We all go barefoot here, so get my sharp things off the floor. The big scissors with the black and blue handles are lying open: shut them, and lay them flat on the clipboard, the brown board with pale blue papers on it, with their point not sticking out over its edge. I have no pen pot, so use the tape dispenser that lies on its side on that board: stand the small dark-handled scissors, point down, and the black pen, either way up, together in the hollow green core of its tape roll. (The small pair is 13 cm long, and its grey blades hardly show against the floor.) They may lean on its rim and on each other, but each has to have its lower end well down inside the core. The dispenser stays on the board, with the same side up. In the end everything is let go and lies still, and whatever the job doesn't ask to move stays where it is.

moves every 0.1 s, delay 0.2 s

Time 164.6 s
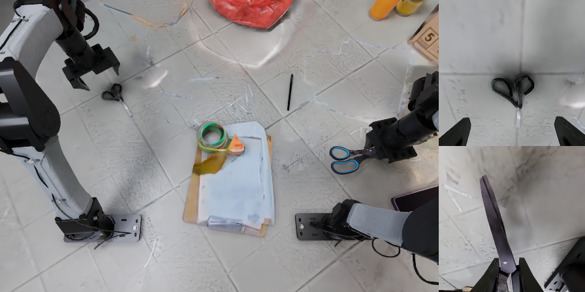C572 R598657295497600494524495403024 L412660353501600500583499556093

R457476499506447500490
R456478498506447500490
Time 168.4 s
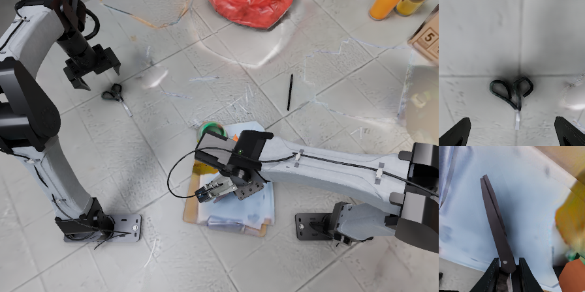C572 R512664277501600501454500589024 L412662354501600501583499556093

R493505498500504500490 L497532497497502500500
R491504499501504501490 L497527497497502500500
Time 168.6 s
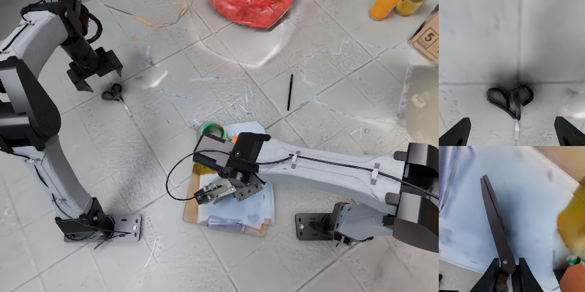C572 R511665277501600501453500588024 L412665355501600503583498556093

R490504499501505501490 L497521499
R492504499500504500490 L497517498
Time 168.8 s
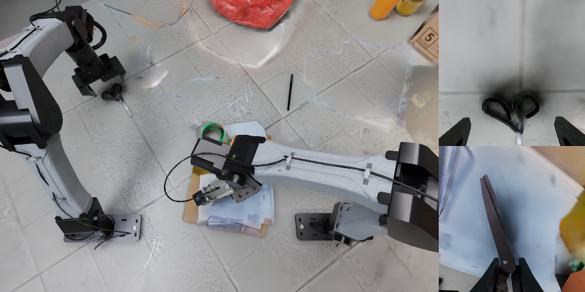C572 R510667276502600500454500589024 L412672355501600501583499555093

R494505500500504500490 L497511498
R493506501501504501490 L497506498
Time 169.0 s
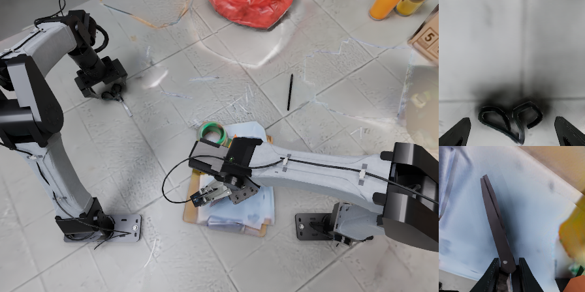C572 R509668275502600500454500589024 L412675355501600501584499555093

R493506500501503501490 L497503499
R497506500500503500490 L497503499
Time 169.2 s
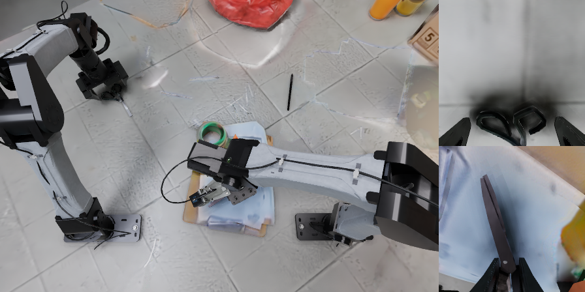C572 R508669275502600500455500589024 L412676354501600500584499555093

R500508500500503499490 L497503499
R501509500500503499490 L497503499
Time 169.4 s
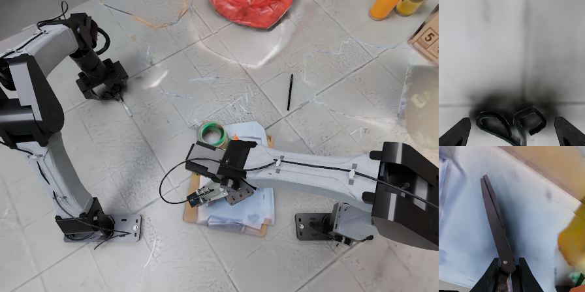C572 R507670275500600501455499590024 L412676354501600500584499555093

R501510500 L497503499
R501507500 L498502500
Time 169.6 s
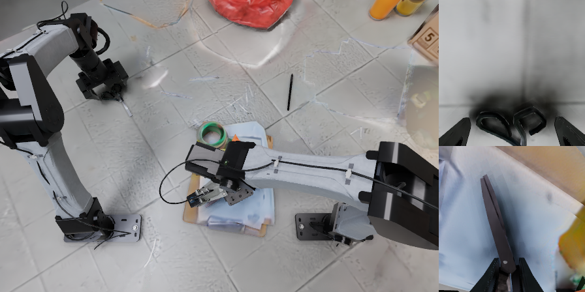C572 R506671275500600501456499590024 L412676354501600500584499554093

R501503501
hold
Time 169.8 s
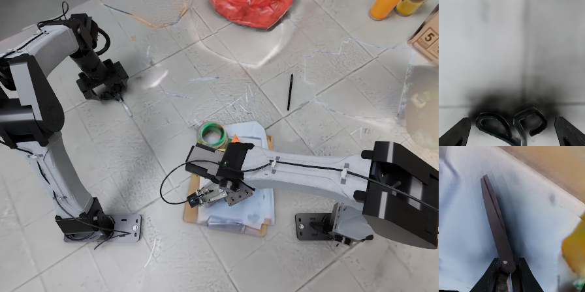C572 R506672275501600501456500590024 L412677354501600500584499554093

hold
hold
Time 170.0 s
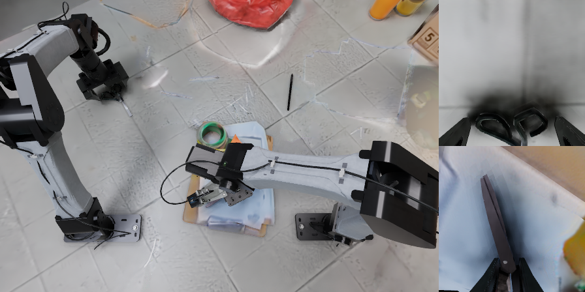C572 R506673275501600501456500590024 L412677354501600500584499554093

R501501501500502500540 L499500500500499500495
R501501501500502500540 L499500500500499500495
R501497501500502500527 L499500500500499500494
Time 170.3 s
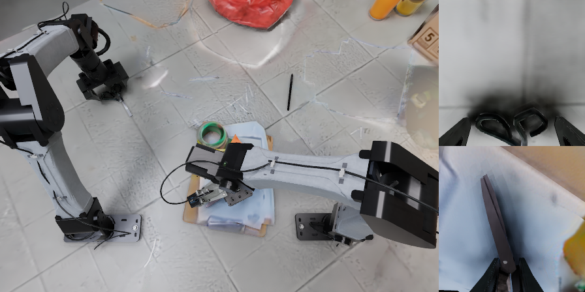C572 R506673275501600501456500590032 L412677354501600500584499554092

R501493501500501500506 L499500500500499500494
R501479502501504501500 L499500500500499500494
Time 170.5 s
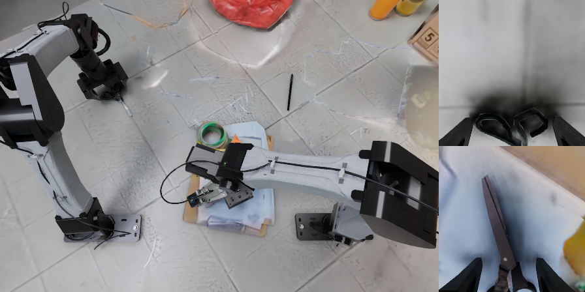C572 R506673275501600501457500590063 L412677354501600500584499554088

R501464505502507502500 L499500500500499500494
R499442514505517508500 L499500500500500500494
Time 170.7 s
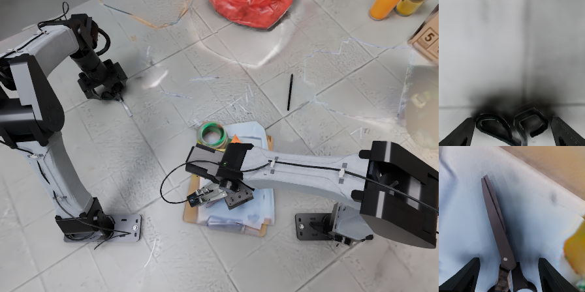C572 R507673275501600501457500591067 L412677354501600500584499554085

R498426524509526514500 L499500500500500500494
R508422536512536516500 L499497500500500500494
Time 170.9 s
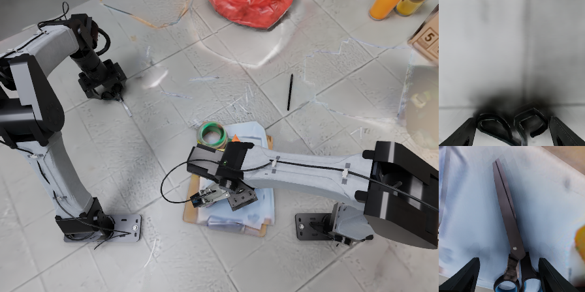C572 R510671273507600499460504591067 L412677354501600500584499554081

R517426545513544516500 L499493500500500500494
R528437554513548516500 L504480498502500500494
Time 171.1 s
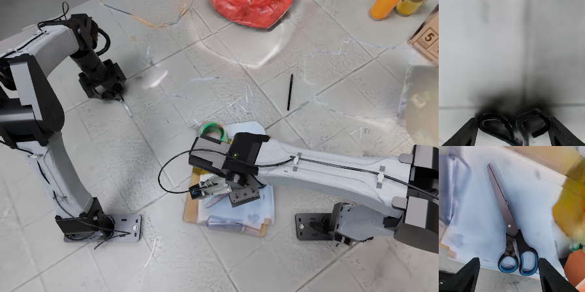C572 R510658276501600502473498596067 L411677354501600500584499554075

R534445560513550516500 L508467498504500501495
R542456564513550515500 L522449494510501502495
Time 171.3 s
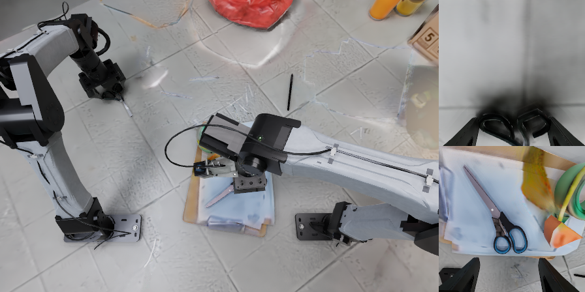C572 R513650281496600506489493599067 L411677354501600500584499554074

R545463566513550514500 L534431493518502504507
R547474566513549514500 L552422487525504506500
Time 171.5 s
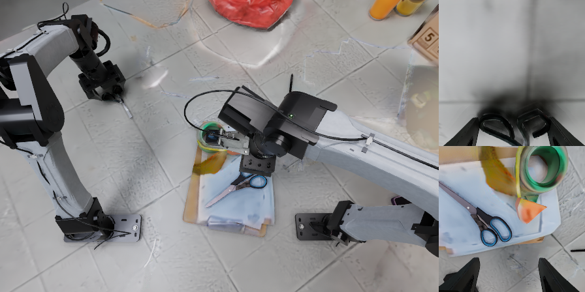C572 R520642294491598516524487596067 L412675352501600498584500554074

R546480568514548514500 L561425483529503508500
R548492565513548514500 L565437475528502508500
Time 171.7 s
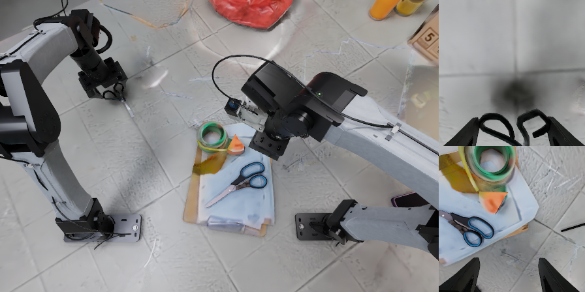C572 R528638304491597523550484585067 L418666350500600506586497552074

R550503561512548513500 L564446472528500509500
R549524553509548512500 L563452471528498509500
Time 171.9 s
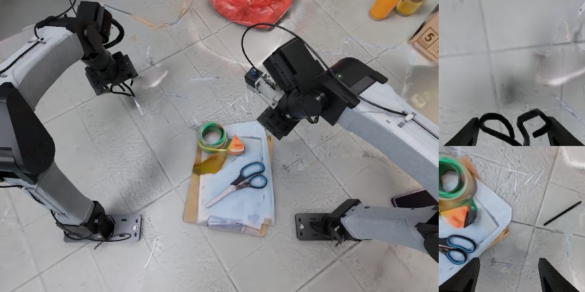C572 R534636317491594533572483568067 L430655348497598522589492546074

R546541546506549511500 L562454471529497508500
R538552534504547511500 L561459472530496508500
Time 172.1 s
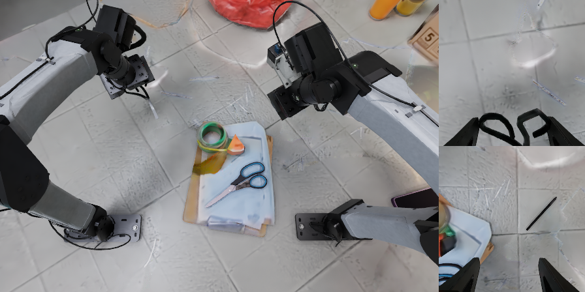C572 R541637329492590544588485546067 L443649343495594535591490540074

R532554525505545510500 L560463472531495507500
R524543514504537508500 L551473476530494506500
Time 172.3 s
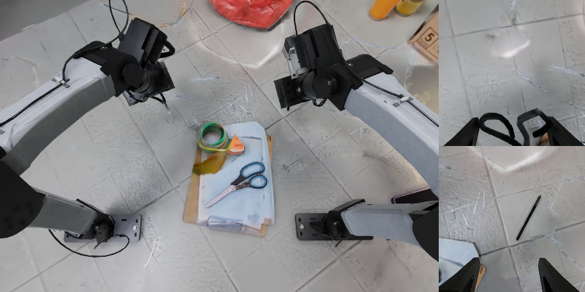C572 R547644337498588548597490523067 L457644337493588547593489535074

R520534507503530506500 L542479481529494505500
R515516504503520504500 L524488490524493505500
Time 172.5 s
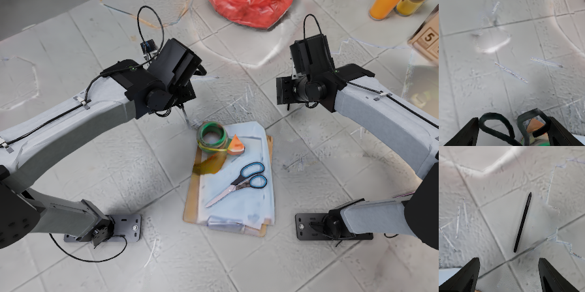C572 R550654341503586550600495502067 L470641332491581558595488530074

R512505502502513502500 L513496494518493504500
R510499502502508500500 L501495499513494503500
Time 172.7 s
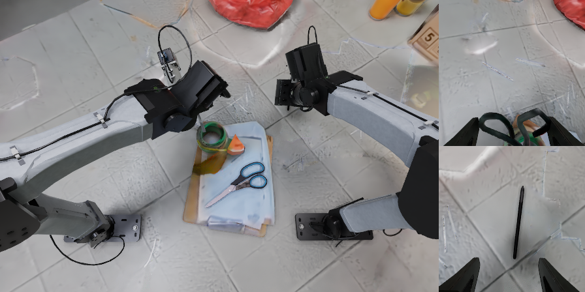C572 R552660342507586550599498489067 L478639329490573568595486528074

R509498503502505499500 L498491500509495501500
R508498503501503499500 L497490501507497501500
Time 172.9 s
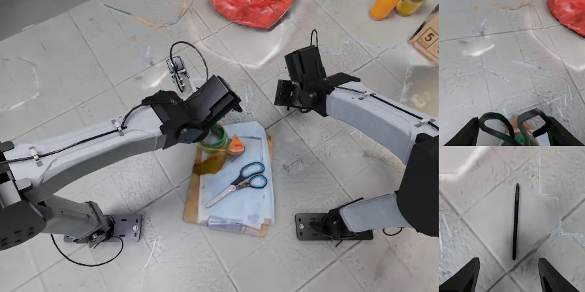C572 R553661342508586550599499484067 L481640328488569572595486529074

R508498503501503499500 L498491500505498501500
R506499502 L499492499504499501500
